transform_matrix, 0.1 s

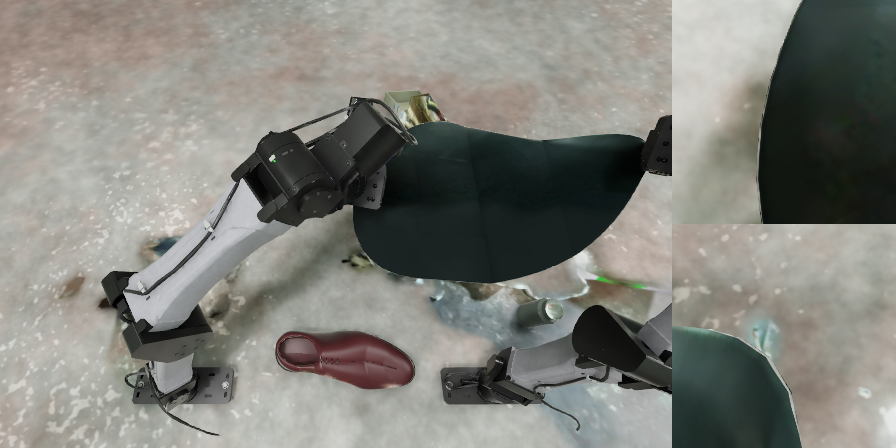R 300 -450 416, 59 -19 -78, -27 -96 3, 10. L 307 -39 336, 56 -29 -77, -28 -95 15, 10. Camera -6 2 815, 43 0 -90, 0 -100 0
right matrix: 0.758 -0.275 0.592 0.300 -0.198 -0.961 -0.193 -0.450 0.622 0.029 -0.783 0.416; gripper: 0.010
left matrix: 0.776 -0.282 0.565 0.307 -0.135 -0.948 -0.287 -0.039 0.616 0.146 -0.774 0.336; gripper: 0.010

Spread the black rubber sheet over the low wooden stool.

right matrix: 0.822 -0.251 0.512 0.327 -0.204 -0.968 -0.147 -0.468 0.532 0.017 -0.847 0.373; gripper: 0.000
left matrix: 0.810 -0.197 0.552 0.325 -0.078 -0.970 -0.231 -0.025 0.581 0.144 -0.801 0.314; gripper: 0.000
